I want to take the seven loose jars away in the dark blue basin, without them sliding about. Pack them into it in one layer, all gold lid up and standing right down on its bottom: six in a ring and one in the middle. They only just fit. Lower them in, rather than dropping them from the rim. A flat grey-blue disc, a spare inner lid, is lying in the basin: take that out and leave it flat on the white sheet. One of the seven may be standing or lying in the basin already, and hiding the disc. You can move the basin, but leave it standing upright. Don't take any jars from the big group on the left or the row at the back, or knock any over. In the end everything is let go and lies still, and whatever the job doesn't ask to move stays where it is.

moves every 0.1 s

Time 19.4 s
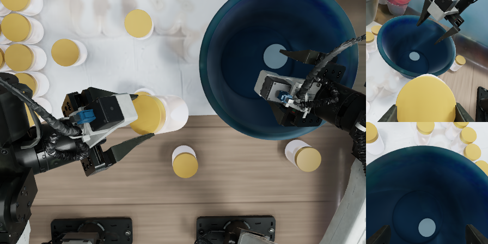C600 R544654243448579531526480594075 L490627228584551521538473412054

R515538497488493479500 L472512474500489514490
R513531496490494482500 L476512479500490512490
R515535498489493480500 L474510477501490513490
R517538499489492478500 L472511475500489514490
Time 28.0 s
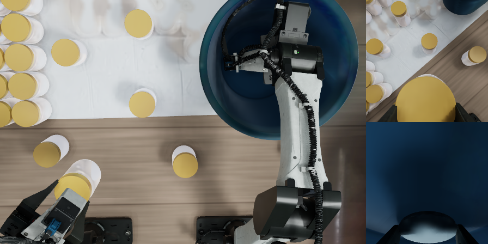C600 R562710249521598502488501599056 L461638196535581547578504437054

R495432499504508512490
R491419497506512517490
R479412492507515519490
R479430488505512515490
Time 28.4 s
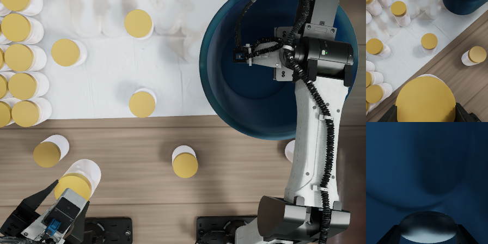C600 R561694252510599506498495600056 L461638196535581547578504437054

R470430485505512516490
R462433484505514516490
R452427486507517516490
R459439488507514513490
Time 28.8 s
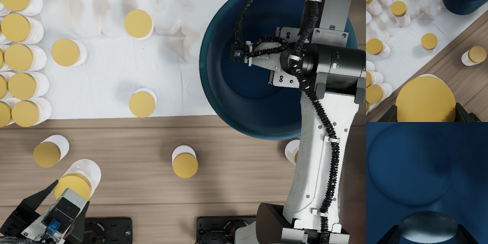C600 R553681251500600509510491599056 L461638196535581547578504437054

R453439487508515512490
R450440486507517512490
R448441488508519511490
R446442488509518510490
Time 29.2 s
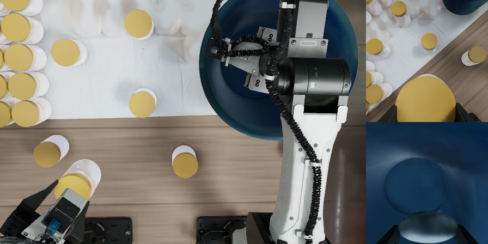C600 R539670250495599513523488597056 L461638196535581547578504437054

R450447486508518510490
R454453487508518509490
R454457488507518508490
R454460488507518508490
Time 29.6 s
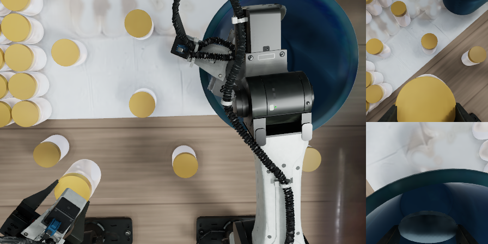C600 R524663248492598518536486592056 L461638196535581547578504437054

R453465490507518507490
R455474491506519506490
R458478492505520505490
R460485495504520504490
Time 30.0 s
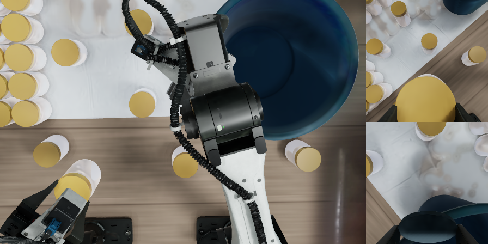C600 R508660246491597520548487587056 L461638196535581547578504437054

R461493499504520504490
R463504501501519503490
R464515503499519502490
R465519506499519503490
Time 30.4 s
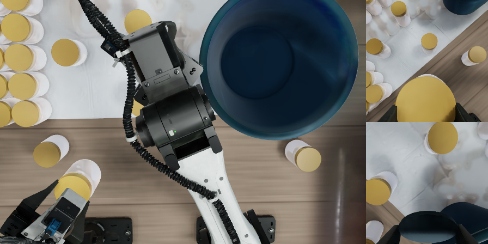C600 R496665244493598518559490580056 L461638196535581547578504437054

R465518507501518503490
R466517508502518504490
R466520508502517504490
R466524508501516503490
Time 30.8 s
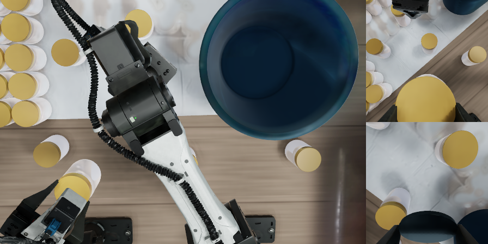C600 R486673244495599515570493571056 L461638196535581547578504437054

R468528507499516503490
R469531505498516502490
R470529505499516502490
R474528503499515503490
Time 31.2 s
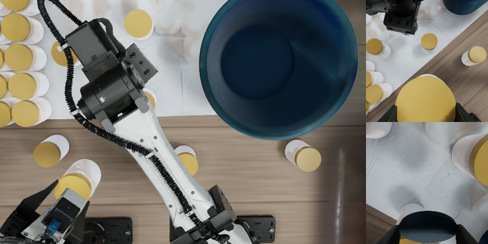C600 R478687243498600508578496563056 L461638196535581547578504437054

R477527502499514503490
R480528500499513503490
R485533497497511502490
R488533494497509502490
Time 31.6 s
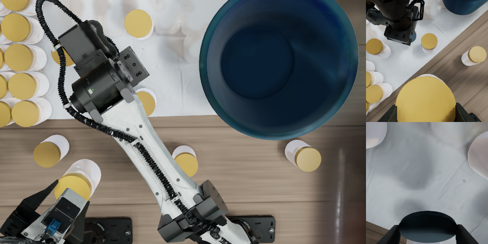C600 R474697241500600504584497555056 L461638196535581547578504437054

R490528495498508502490
R489517499499506503490
R488512502501504504490
R488511503502503505490
